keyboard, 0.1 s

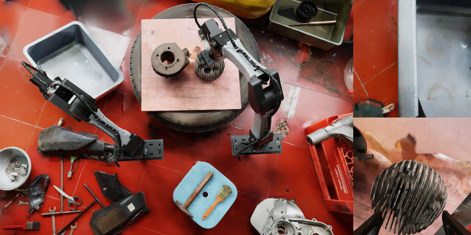R 147 1241 527, -6 99 14, 87 -1 48, 82. L -571 1390 450, -39 85 35, 76 8 64, 5. Camera 1549, 0 98 22, 100 0 0

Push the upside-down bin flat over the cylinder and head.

R> d4 r10 s8 i5 l1 L> d4 r17 w5 e4 j3 x5
